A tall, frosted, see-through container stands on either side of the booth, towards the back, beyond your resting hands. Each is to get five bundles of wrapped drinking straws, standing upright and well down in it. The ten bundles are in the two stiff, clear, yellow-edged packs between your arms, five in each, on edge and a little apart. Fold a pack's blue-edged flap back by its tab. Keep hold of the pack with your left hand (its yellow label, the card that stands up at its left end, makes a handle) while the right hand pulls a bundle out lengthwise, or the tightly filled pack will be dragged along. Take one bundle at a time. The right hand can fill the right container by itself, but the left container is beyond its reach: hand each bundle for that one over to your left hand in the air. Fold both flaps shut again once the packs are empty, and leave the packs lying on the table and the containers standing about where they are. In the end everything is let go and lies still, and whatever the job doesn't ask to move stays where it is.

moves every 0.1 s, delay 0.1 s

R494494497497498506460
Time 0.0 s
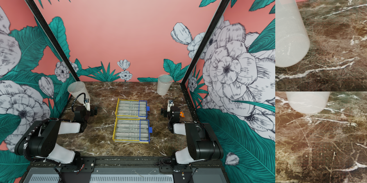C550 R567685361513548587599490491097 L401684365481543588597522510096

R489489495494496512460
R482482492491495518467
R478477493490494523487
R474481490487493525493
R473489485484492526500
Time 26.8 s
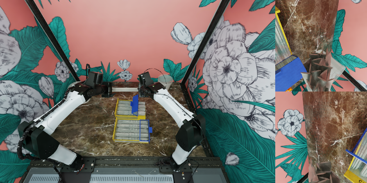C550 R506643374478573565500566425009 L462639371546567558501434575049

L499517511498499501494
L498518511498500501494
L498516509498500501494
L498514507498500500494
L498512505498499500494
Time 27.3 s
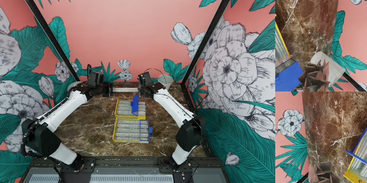C550 R506643374478573565500566425009 L462641374546567559501434575039

L498512503497499500494
L498512503497499501494
L498511503497499501494
L498510503497499501494
L498507502498500500494
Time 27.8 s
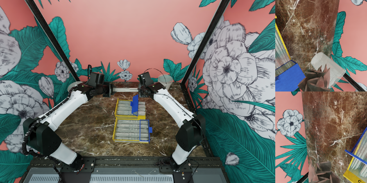C550 R506643374478573565500566425009 L462643374546567558501434575029

L499503500499500500494
L500500499500500500494
L501500499500500500494
L501500499500500500494
L501500499500500500494
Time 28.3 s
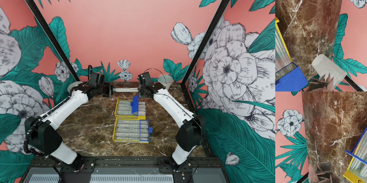C550 R506643374478573565500566425009 L461644375545568557501435576017

L501499499500500500494
L500500499500500500494
L500499499500500500495
L500499500500500500495
L500499500500500500495
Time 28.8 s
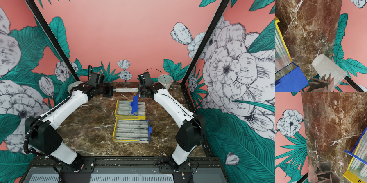C550 R506643374478573564500566425009 L461644375545568557501435576009

L500499500500500500495
L500499500500500500495
L500499500500500500495
L500499500500500500507
hold
hold
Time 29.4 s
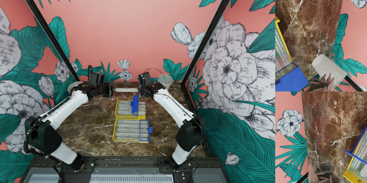C550 R506643374478573564500566425009 L461644375545568557501436577008

hold
R500499500500500500518
R500499500500500500518
R500499500500500500511
hold
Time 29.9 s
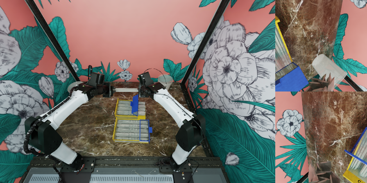C550 R506643374478573564500566425025 L461645375545568557500436577009

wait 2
R507497495 L486496498501500501500
R514495490499500500500 L472493497
R519491485498500500500 L462485497504501505500
R521489482497499500500 L458476496506502508500
R522489481497499500500 L461469494508504510500
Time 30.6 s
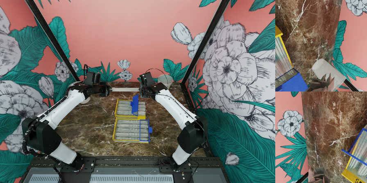C550 R509641372478573565500566425026 L453644376542570558501435576009

R515496484496499499500 L475472495507505507500
R513509482491499500500 L476467496509505510500
R511519480487500500500 L476463496510505514500
R511522481486500501500 L476463497510504515500
R510528479483500501500 L470460499511504518500
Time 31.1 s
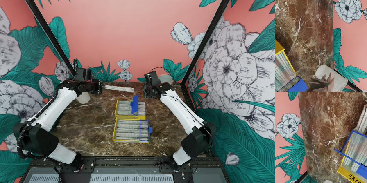C550 R515640366478577560500561421026 L442634376536569563515430570009

R509533478481501501500 L465462499510504520500
R507530481483501501500 L470470498508503517500
R506532481482501501500 L470471499508503518500
R506535481481501501500 L471473498507504519500
R506535482482501501500 L472472499507503518500
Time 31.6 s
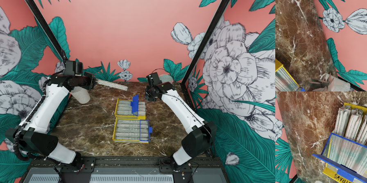C550 R517645361477584549499550414026 L432622377526568569530427561009

R507538480480502501500 L469471502509503519500
R507539479479502501500 L468475503508503520500
R506534481481502501500 L471481503506503518500
R505537480480501501500 L469477504507503519500
R505539478478501501500 L467476504508504521500
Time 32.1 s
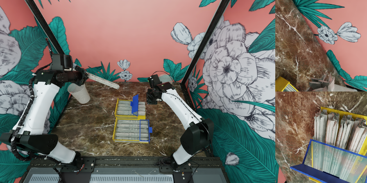C550 R519653357477590536498536407026 L422610378516563576547428551009

R505535480480501500500 L471480504507503518500
R503539479479502500500 L469478506508503519500
R502541478479502501500 L468476507509503520500
R501538480481502501500 L471477508509503518500
R497542483481501501500 L468476508510504520500
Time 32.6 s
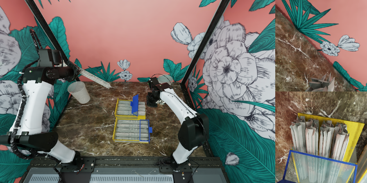C550 R520664352476595519498519402026 L409600379505557582565436541009

R490542486482501501500 L466473509512505522500
R491535487485501501500 L473477509510504517500
R492531490487502500500 L471474511512505518500
R492526493490502500500 L470471512514506520500
R493522494491502500500 L474474511513505517500
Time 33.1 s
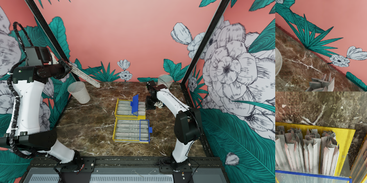C550 R518673351476597509497508400026 L397595380498551586579448533009

R494522494491501500500 L470474512514506519500
R494520493491501500500 L468475513514507521500
R495516493492501501500 L460475514514507523500
R496512492493501501500 L458477514514507524500
R497509492494502501500 L468481514512507521500
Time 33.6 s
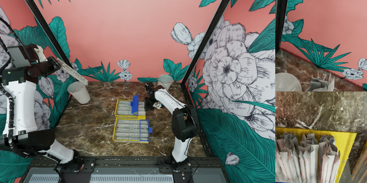C550 R517678352476597505497505400026 L382588382491539592590464524009

R497508492494502500500 L475489515508507517500
R498509492494502500500 L479495514506506513500
R498509491494501500500 L480499512504504511500
R499508492494501500500 L482496510505503509500
R500508492495501499500 L486494508505503508500
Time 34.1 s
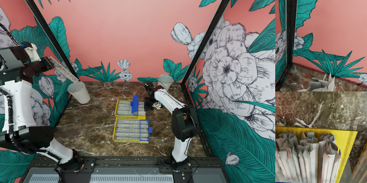C550 R516678351475597504496503400026 L373588385490535593595476519009

R501505494496500499500 L488494508505503507500
R501502495 L489496508504502506500
R501501497 L489497508504502506500
R501501498 L489496507504502506500
L488496507504502505500
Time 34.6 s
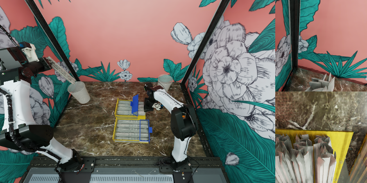C550 R516679350475597502496501400026 L369589385490534593597481518009

L490496507504501504500
L493495507504501503500
L496493506504501503500
L497492505505501503500
L497492505505501503500
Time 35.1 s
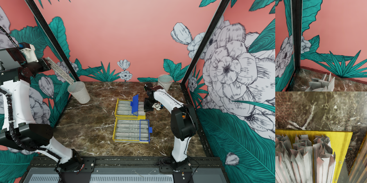C550 R516679350475597501496500400026 L367590386490535593597483517009

L497492505505501502500
L497494504503501502500
L498498503
L499500503
hold
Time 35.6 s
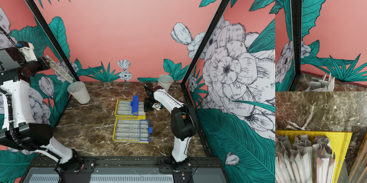C550 R516680350475597501496500400026 L367588387490531595598484516009

hold
L501498499
L501498499
L501498499
L501498499
L501498499
L501498499
L501498499
L499510503497500498504
L497522508494501497500
L499536513491501497500
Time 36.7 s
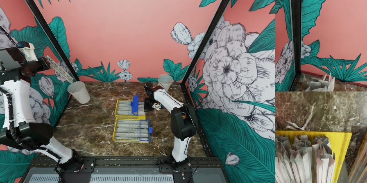C550 R516680350475597501496500400026 L366589388490532594598484516009

L501547517488501498500
L503553517486501499500
L503545512488501499500
L503549507491500501500
L502553501494499503500
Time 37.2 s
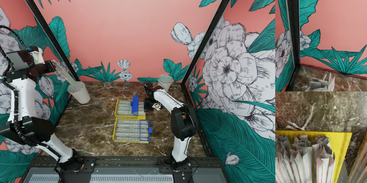C550 R516680350475597501496500400026 L366603393492541591598485515009

L502545499497499504500
L502528497503499506500
L502512496508499508500
L502514494509499508500
L501520496508499507500
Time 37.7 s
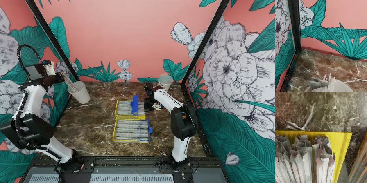C550 R516680350475597501496500400026 L366626392491548588598488517009

L500526498507499506500
L500527499506499506500
L497526498505499505500
L495524498505499504500
L494518499505498504500
